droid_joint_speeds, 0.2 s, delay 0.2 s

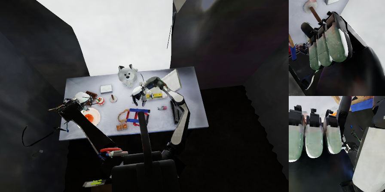R joints -24 -99 118 75 -67 -119, 394 0 83, -92 19 -35, -30 -91 30, 38, tips 29 99 70, 35 38 77, 15 70 -3, 30 67 -19, 44 66 -31. L joints 94 -31 73 5 -72 10, 384 379 152, -9 -24 -97, 92 -38 0, 38, tips 7 -106 87, 6 -43 90, 16 -80 19, 36 -79 13, 54 -79 7. Camera -182 -5 1281, 48 -3 -88, -9 -100 -1

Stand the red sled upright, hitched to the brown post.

[0.00, 0.08, -0.14, 0.00, 0.10, 0.02, 0.62, 0.000, 0.000, 0.000, 0.000, 0.000, 0.000, 0.000, 0.000, 0.000, 0.000, 0.000, 0.000, 0.000, 0.000, 0.000, 0.02, 0.00, 0.01, -0.01, -0.02, -0.01, 0.55, 0.000, 0.000, 0.000, 0.000, 0.000, 0.000, 0.000, 0.000, 0.000, 0.000, 0.000, 0.000, 0.000, 0.000, 0.000]
